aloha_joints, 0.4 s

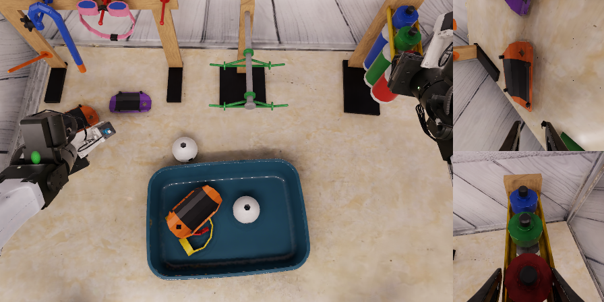R joints -5 103 88 -18 2 4, 531 -363 244, 84 -12 -54, -16 -99 -4, 53. L joints 4 97 54 -8 -17 69, 414 381 74, 58 32 -75, -64 -39 -66, 29. Camera 154 -4 754, 34 1 -94, 2 -100 0
[0.065, 1.690, 0.936, -0.143, -0.291, 1.197, 0.31, -0.086, 1.795, 1.530, -0.309, 0.041, 0.062, 0.56]

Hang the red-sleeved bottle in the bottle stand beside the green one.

[0.065, 1.690, 0.936, -0.143, -0.291, 1.197, 0.31, -0.077, 1.764, 1.544, -0.359, 0.054, 0.060, 0.72]
